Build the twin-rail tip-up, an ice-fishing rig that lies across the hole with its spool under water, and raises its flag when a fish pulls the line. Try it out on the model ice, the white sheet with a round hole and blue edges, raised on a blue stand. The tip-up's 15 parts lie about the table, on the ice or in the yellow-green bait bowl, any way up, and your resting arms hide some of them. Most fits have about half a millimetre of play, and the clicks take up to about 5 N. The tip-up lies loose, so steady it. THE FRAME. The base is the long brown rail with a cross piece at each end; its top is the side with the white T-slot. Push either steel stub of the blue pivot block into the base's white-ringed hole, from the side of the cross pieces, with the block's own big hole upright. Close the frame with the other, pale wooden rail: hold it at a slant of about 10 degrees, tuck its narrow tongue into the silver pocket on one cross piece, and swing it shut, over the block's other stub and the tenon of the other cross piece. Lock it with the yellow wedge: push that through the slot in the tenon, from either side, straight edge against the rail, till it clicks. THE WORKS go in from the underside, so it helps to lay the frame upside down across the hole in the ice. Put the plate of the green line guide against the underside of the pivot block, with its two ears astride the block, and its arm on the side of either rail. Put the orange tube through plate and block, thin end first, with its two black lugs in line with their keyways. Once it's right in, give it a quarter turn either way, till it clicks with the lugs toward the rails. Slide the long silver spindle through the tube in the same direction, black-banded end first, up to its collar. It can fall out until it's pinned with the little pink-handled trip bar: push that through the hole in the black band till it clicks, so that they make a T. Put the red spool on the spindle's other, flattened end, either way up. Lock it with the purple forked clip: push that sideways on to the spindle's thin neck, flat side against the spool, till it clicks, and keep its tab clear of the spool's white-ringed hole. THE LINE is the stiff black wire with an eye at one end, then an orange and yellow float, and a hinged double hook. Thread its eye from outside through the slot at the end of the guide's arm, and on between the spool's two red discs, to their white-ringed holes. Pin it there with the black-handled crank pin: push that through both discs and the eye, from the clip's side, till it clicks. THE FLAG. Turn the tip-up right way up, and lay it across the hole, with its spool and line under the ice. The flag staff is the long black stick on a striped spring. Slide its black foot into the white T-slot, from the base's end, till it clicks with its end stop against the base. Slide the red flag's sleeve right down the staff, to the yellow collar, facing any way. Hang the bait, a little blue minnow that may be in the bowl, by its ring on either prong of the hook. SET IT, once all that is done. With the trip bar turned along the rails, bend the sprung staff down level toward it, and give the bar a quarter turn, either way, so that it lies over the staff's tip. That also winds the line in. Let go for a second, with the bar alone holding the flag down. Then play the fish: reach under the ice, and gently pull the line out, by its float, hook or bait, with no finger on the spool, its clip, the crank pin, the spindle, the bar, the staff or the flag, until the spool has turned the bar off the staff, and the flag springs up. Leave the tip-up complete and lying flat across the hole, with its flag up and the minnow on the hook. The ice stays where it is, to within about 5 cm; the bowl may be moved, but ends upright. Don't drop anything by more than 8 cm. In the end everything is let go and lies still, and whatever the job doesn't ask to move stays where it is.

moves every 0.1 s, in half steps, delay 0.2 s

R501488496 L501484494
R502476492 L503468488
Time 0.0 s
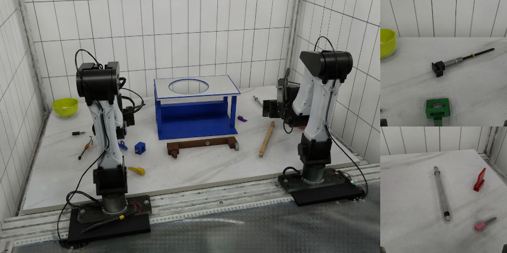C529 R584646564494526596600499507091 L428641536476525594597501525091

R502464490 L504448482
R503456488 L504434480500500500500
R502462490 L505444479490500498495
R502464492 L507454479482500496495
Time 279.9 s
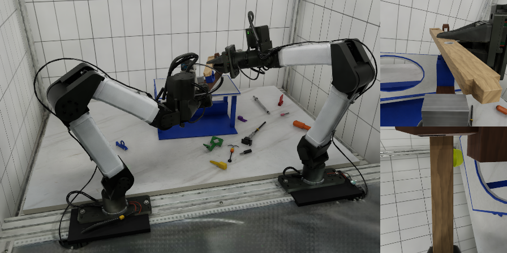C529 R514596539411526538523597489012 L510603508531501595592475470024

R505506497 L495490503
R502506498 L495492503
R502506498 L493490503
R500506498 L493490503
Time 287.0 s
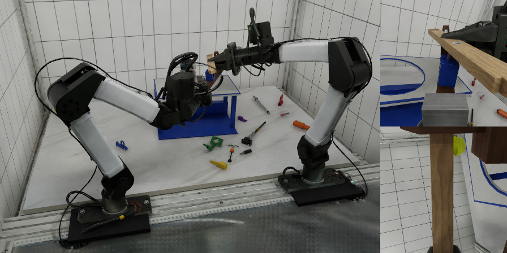C529 R515595539408526528523596488012 L509602509530498595592473471024

R521624480453506473490 L454378496530484447490
R521618480455504473490 L454380496530484449490
R519614480459504472490 L454382496530484449490
R512584484472500477490 L466410498523488462490
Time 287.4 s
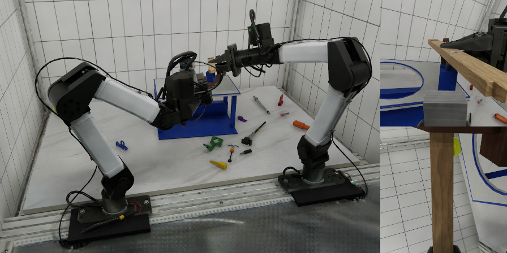C529 R516597539408528529523596482012 L510600509530497595591472470024

R507564485482498482490 L473432500517490471490
R507560487483498484490 L475438501514492474490
R505548489489498485490 L482454500511494480490
R503536488494496488490 L486468499505496487490
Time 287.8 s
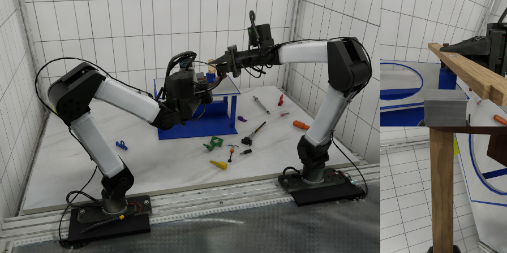C529 R516597539408528529523596481012 L510600509530496595591472470024

R502530490496496491490 L488478499504496491490
R502526490498496491490 L492484500501498494490
R500520490497496493490 L494490501501498496490
R500512492499496496490 L494494499498500498490
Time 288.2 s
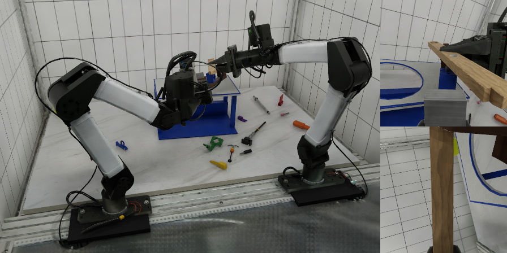C529 R516597539408528528524596484012 L509600509530497595591472470024

R498508491499496496490 L496500499498500500490
R498504491500496498490 L498504500496502501490
R497498493502496498490 L500510498495502503490
R497494493504496501490 L502514498495502505490
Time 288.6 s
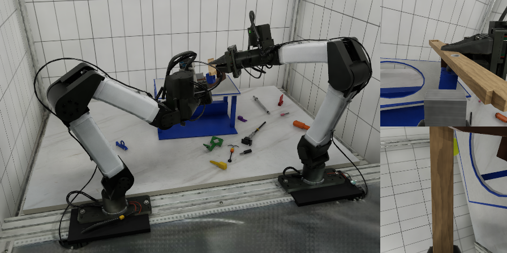C529 R516597539408528528525596485012 L509601509530498595592473471024

R497496493 L505514497495504505490
R497496493 L505514497495502505490
R497494493 L503514497497504503490
R497492493 L503512497
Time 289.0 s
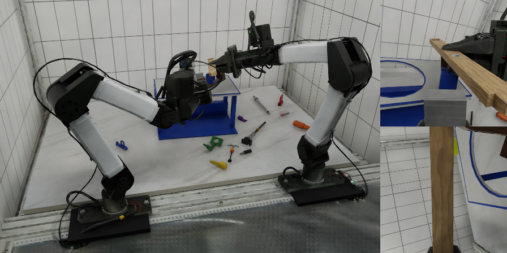C529 R516598539408528528525596486012 L509601509529499596592473471024

R497492493 L503512497
R497494493 L503512497
R497494493 L503512497
R497494495 L505512497
R497494495 L505512497
R497494495 L505512497
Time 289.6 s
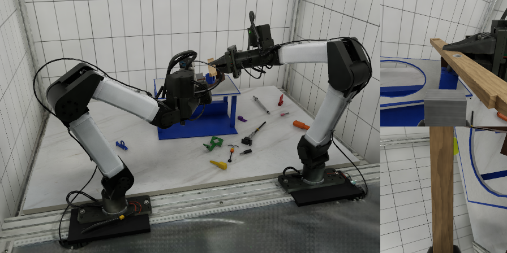C529 R516598539408528528525596486012 L509601509529499596592473472024

R497494495 L505512497
R499494496 L505512497
R498494498 L505512497
R500494498 L503512495
R500494498 L503512497
R500494498 L503512497
R500494498 L503514497
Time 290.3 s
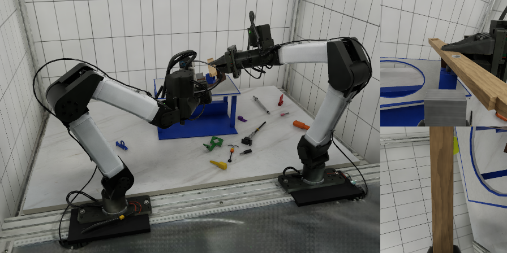C529 R515598539408528527525596487012 L509601509530499595592473471024

R500496500 L503514497
R500494500 L502514498
R500496500 L502514498
R500494500 L502512498
R500494500 L503512497
R500494500 L503512497
R500496500 L502512498
R500496500 L502512498
R500494500500502500514 L502514498
R502496500500502500508 L503512497
R502494500500502500506 L503512497
R502494502 L503514497
R502492502 L503516497497500505490
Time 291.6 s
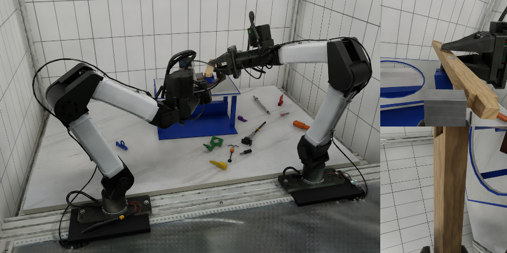C529 R516598539408528527525596486020 L509600509530498595591472471024

R502492502 L505516497497500505490
R500490502 L505518497497500505490
R500490502 L505516497497502505490
R502490502 L505516497497502505490
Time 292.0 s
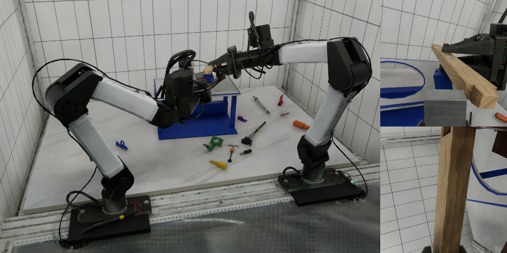C529 R516598538408528527526596486020 L509600509530498596592472471024

R513490499 L507518497497502505490
R524488495502500502500 L507516497497502505490
R531484491 L507518497497502505490
R533480489 L507518497497502505490
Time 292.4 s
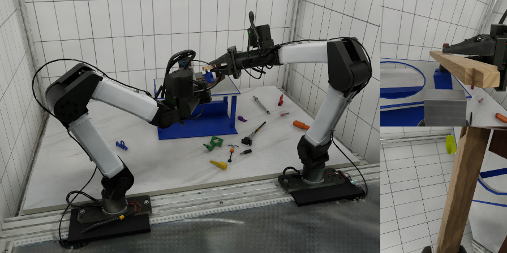C529 R516599538408529526526596485020 L509600509529498596592472471024

R527478488 L507518497497502505490
R521484488 L507518497497502505490
R519488490 L507518497496502507490
R520492492 L507518497496502507490
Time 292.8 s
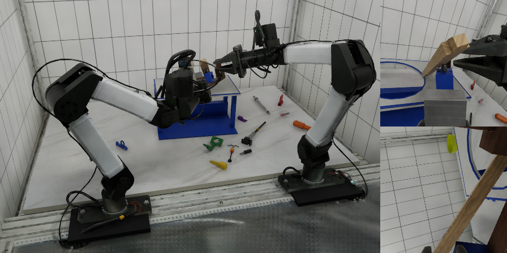C529 R520596537408527526525596486020 L509600509529498596591472471024

R520490492 L507518497496502507490
R520488492 L505518497496502507490
R514490493 L507518497496502507490
R509492496 L505518497497502505490
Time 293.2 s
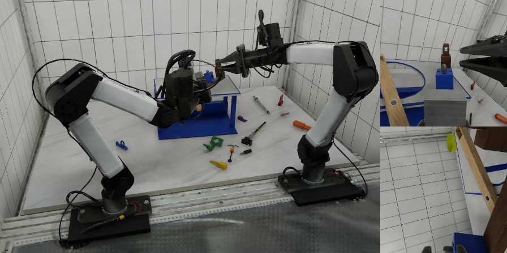C529 R523596536408528526525596486020 L509600509529498596591472471024

R505494497 L505518497497502505490
R504494499 L504518499496502507490
R504494499 L504518499496502507490
R504494499 L504518499497502505490
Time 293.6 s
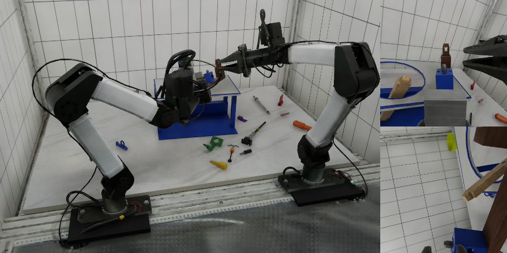C529 R524596536407528526525596486020 L509600509529498596591472471024

R504492499 L505518497497502505490
R504492499 L505518497497502505490
R504492499 L505518497497502505490
R504492501 L504518499497500505490
R504492501 L504518499497500505490
R504492499 L502516498497500505490
R504490499 L502514500497500505490
R504490499 L504516499497502505490
R504492501 L504516499497502505490
R504490501 L504516499497502505490
R504490501 L502514498497500505490
R504490501 L502514498497500505490
R504490501 L502514498497500505490
R504490501 L502514500497500505490
R504490499 L504514501497502505490
R504492499 L504514499497502505490
R502494500 L504514499497502505490
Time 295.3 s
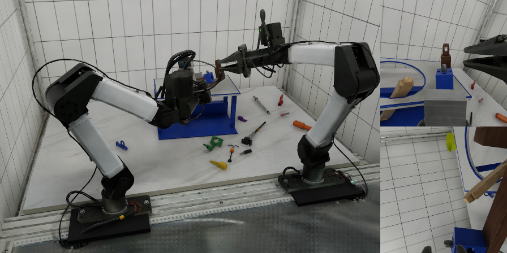C529 R524596535407528526525596486020 L508600509529498596592472471024

L504514499497500505490
L502514498497500505490
L502514498497500505490
R507500497502508500505 L502514500497500505490
R512502490502516500505 L504514501497502505490
R518516492500528502510 L504514501497502505490
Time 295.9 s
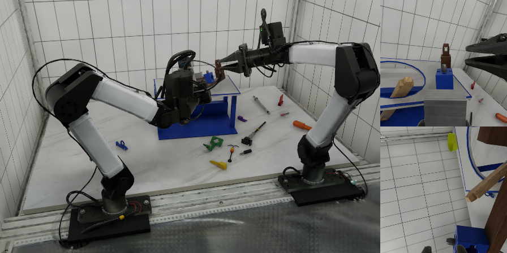C529 R524595535407527526525596487021 L508600509529498596592472471024

R521524499497536503508 L504514499497502505490
R514536511495536503513 L504514499497500505490
R511538523494534501509 L504514499497500505490
R508532530496530501505 L504514499497500505490
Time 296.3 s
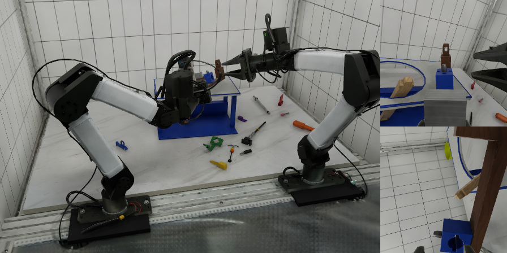C529 R528600532411529536524596482035 L508600509529498596592472471024

R505520526498524502500 L504514499497502505490
R503512521499518504500 L504514499497502505490
R500508516499516504500 L502514500497500505490
R501510515499514504500 L502514498497500505490
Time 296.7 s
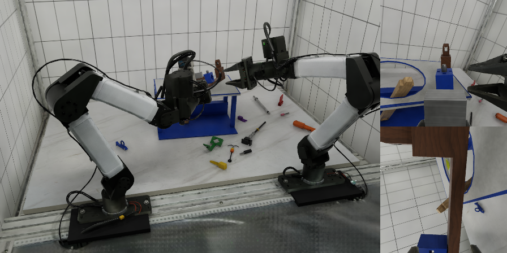C529 R529606534416532544524594477039 L508600509529498596592472471024

R499510512500512502500 L502514498497500505490
R499510512500510502500 L504514499497502505490
R497510512500510502500 L504514501497502505490
R497508512499508504500 L502514500497500505490
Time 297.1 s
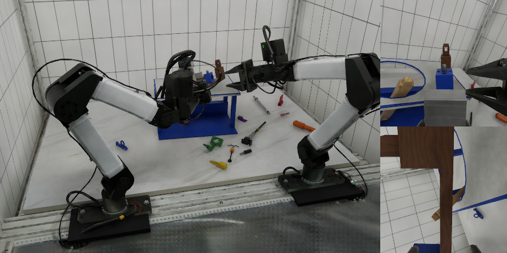C529 R530609535419533548523594475039 L508600509529498596592472471024

R496504509499508504500 L504514499497500505490
R494500509500506502500 L504514499497500505490
R494500507 L504514499497502505490
R494500507 L504514501497500505490
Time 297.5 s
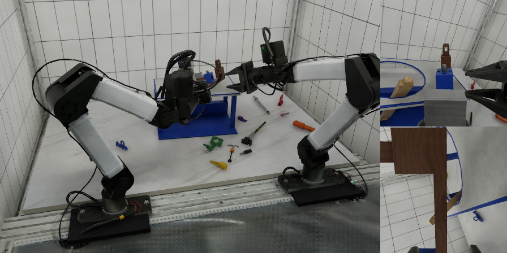C529 R530610536420533550523594474039 L508600509529498596592472471024

R494498507 L504514499497502505490
R494498507 L502514498497500505490
R494498507 L504514499497500505490
R495500505 L502514500497500505490
R494498507 L504514501497502505490
R495498505 L504514501497502505490
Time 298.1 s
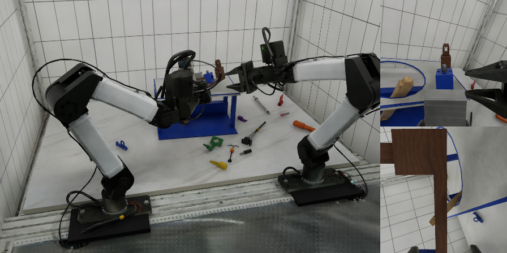C529 R530610536420533550523594474039 L508600509529498596592472471024

R495498505 L504514499497502505490
R495498505 L504514499497500505490
R495498505 L504514499497500505490
R495498505 L504514499497500505490
R495498505 L504514499497500505490
R495498505 L504514499497502505490
R497498505 L502514500497502505490
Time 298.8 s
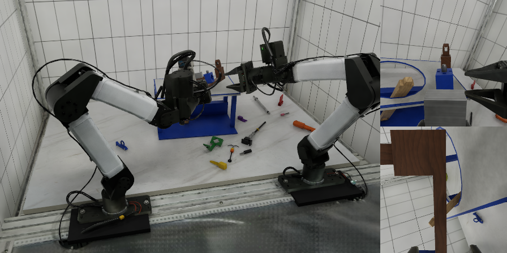C529 R530610536420533551522594473040 L508600509529498596592472471024

R499498504 L504514501497502505490
L504514499497500505490
L505514497497502505490
L504514499497500505490
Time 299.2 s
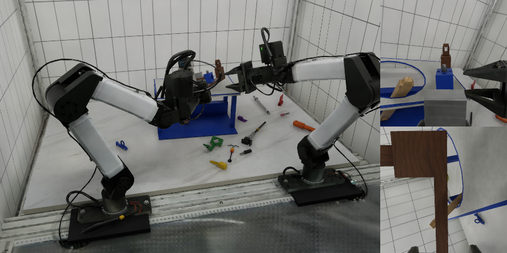C529 R530610537421533551522594473040 L508600509529498596592472471024

L502514500497500505490
L502514500497500505490
L502514500497500505490
L504514499497502505490
R484504509 L504514499497502505490
R472510516 L504514499497502505490
R467510519 L504514499497500505490
R473498521 L504514499497500505490
R477484519507500506500 L502514500497500505490
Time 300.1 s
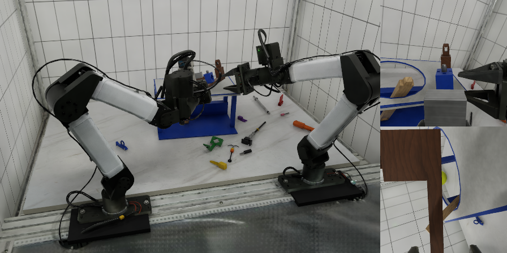C529 R526614538421536550524593471040 L508600509529498596592472471024

R479478520507500506500 L502512500
R480478518507500506500 L502512500
R478478516507500506500 L504512499
R483478511507500506500 L502512498
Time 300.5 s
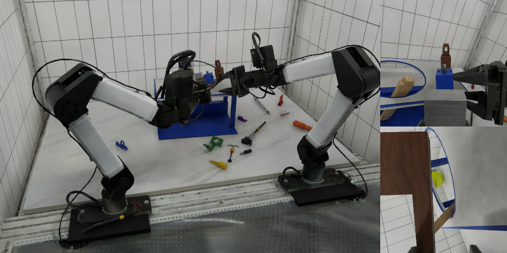C529 R524615540421535550523593471040 L508601509529499596592472471024

R483480513505500505500 L502512500
R485480513505500503500 L502512500
R487480511 L502512500
R490480508 L504512499
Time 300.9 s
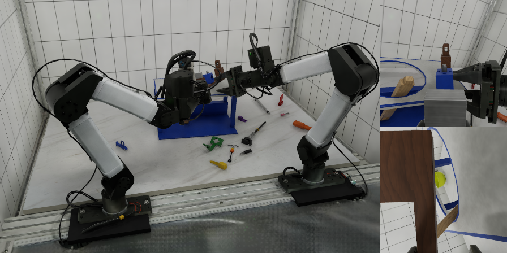C529 R521616542421534550523593472040 L508601509529499596592472471024

R492478506 L502512498
R495478505 L502512500
R495480505 L502512500
R495480505 L502510500
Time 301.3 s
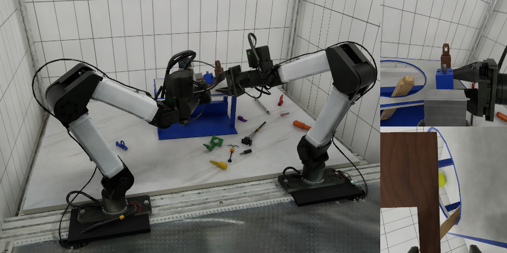C529 R521616542421534550522593472040 L508601509529499596592473472024

R495480505 L502510500
R495480505 L502510500
R495482503 L502510500
R495482503 L502510498
R495486503 L502510500
R495488503 L502508500
R495488503 L502506500
R498488502 L502506500
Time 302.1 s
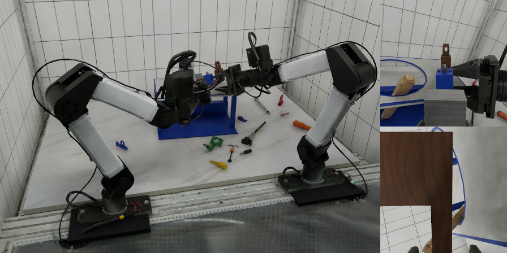C529 R521615542420533551522594473040 L508602509529500596592473472024

R498488502 L502506500
R498488502 L502506500
R498488502 L502506500
R498488502 L502506500
R498490502
R498490502
R498494500
R498496500
hold
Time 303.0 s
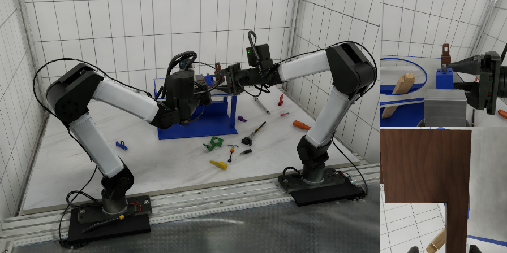C529 R520614543420533551521594473040 L509602509529500596592474472024

hold
R500502500500502502500
R500508500499502504500
R502514498499502506500
R502520498497502505500
R505524497
R505524497
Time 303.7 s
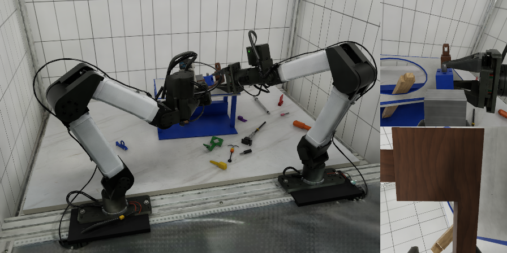C529 R520613543420530552519595475040 L509602509529500596592474472024

R505522497
R505524497
R505524497
R505524497
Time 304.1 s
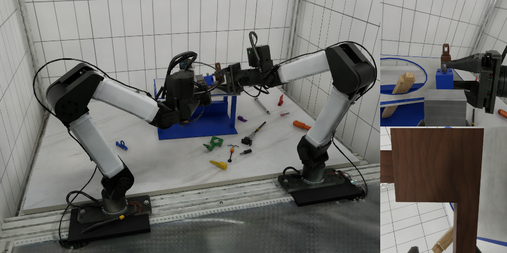C529 R520612543419529552517595475040 L509602509529500596592474472024

R505524497
R505524497
R505522497
R503516497
R502506498
hold
